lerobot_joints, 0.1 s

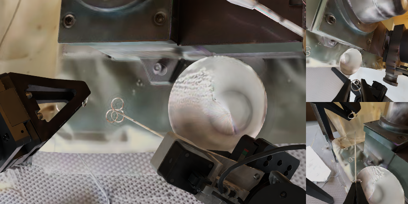R joints 41 59 7 33 -17 -7, 191 13 123, 47 82 -32, 87 -50 0, 2. L joints -14 54 48 -46 23 -47, 237 110 200, 47 -51 -72, 25 -71 66, 17. Camera 151 -200 722, 14 39 -91, 6 -92 -39
{"right_j1.pos": 41.4, "right_j2.pos": 59.2, "right_j3.pos": 7.4, "right_j4.pos": 32.7, "right_j5.pos": -17.1, "right_j6.pos": -6.6, "right_grip.pos": 2, "left_j1.pos": -13.6, "left_j2.pos": 53.8, "left_j3.pos": 48.4, "left_j4.pos": -45.5, "left_j5.pos": 23.3, "left_j6.pos": -46.9, "left_grip.pos": 19}

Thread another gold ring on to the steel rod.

{"right_j1.pos": 41.4, "right_j2.pos": 59.2, "right_j3.pos": 7.4, "right_j4.pos": 32.7, "right_j5.pos": -17.1, "right_j6.pos": -6.6, "right_grip.pos": 0, "left_j1.pos": -16.0, "left_j2.pos": 54.0, "left_j3.pos": 47.8, "left_j4.pos": -45.3, "left_j5.pos": 25.5, "left_j6.pos": -48.7, "left_grip.pos": 18}
